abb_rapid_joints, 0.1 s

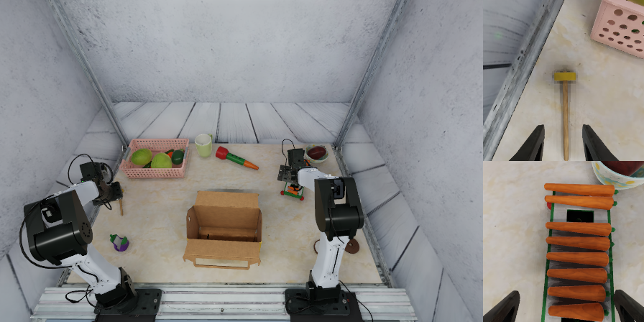R joints 5 111 69 -12 12 17, 479 -296 66, 59 -16 -79, -28 -96 -1, 92. L joints 24 99 58 -18 0 1, 373 472 72, 47 21 -86, 40 -92 0, 39. Camera -145 -56 875, 66 0 -75, 0 -100 1
T_ROB_R: MoveAbsJ [5.3,111.2,69.3,-12.3,12.1,17.5], vmax, fine, tool0;
T_ROB_R: g_MoveTo 91.7;
T_ROB_L: MoveAbsJ [24.4,98.9,58.3,-18.4,0.2,1.1], vmax, fine, tool0;
T_ROB_L: g_MoveTo 39.2;

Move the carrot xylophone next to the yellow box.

T_ROB_R: MoveAbsJ [5.1,111.1,68.4,-10.1,14.5,18.1], vmax, fine, tool0;
T_ROB_R: g_MoveTo 92.3;
T_ROB_L: MoveAbsJ [24.5,99.5,57.2,-17.6,0.5,0.7], vmax, fine, tool0;
T_ROB_L: g_MoveTo 40.3;
